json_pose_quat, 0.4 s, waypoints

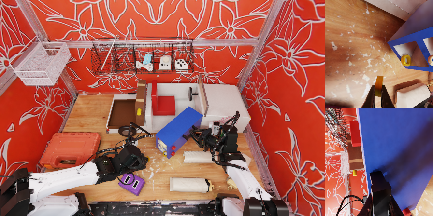R 303 -190 179, 62 73 -29, -20 -20 -96, 21. L 203 37 103, 49 -47 -73, -1 -85 53, 9. Camera -127 -54 874, 65 1 -76, 0 -100 -1
{"right": {"position": [0.303, -0.190, 0.179], "rotation": [0.563, -0.750, 0.285, -0.200], "gripper": 0.021}, "left": {"position": [0.203, 0.037, 0.103], "rotation": [0.270, 0.929, 0.064, 0.246], "gripper": 0.009}}

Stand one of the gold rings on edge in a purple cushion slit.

{"right": {"gripper": 0.000}, "left": {"position": [0.160, 0.084, 0.100], "rotation": [0.084, 0.978, -0.120, 0.148], "gripper": 0.000}}
